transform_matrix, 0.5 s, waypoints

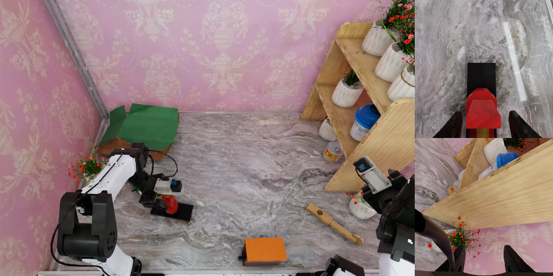R 212 -403 305, 83 -38 -42, 12 -60 79, 46. L 244 209 95, -12 -51 -85, -98 18 4, 55. Camera -117 69 891, 62 0 -78, 0 -100 0
right matrix: 0.550 0.122 0.826 0.212 0.701 -0.604 -0.378 -0.403 0.453 0.787 -0.418 0.305; gripper: 0.046
left matrix: -0.130 -0.984 -0.124 0.244 -0.840 0.175 -0.514 0.209 0.527 0.037 -0.849 0.095; gripper: 0.055

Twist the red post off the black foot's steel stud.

right matrix: 0.550 0.123 0.826 0.212 0.701 -0.605 -0.377 -0.403 0.453 0.787 -0.419 0.305; gripper: 0.045
left matrix: -0.138 -0.986 -0.095 0.247 -0.839 0.167 -0.519 0.202 0.527 0.008 -0.850 0.093
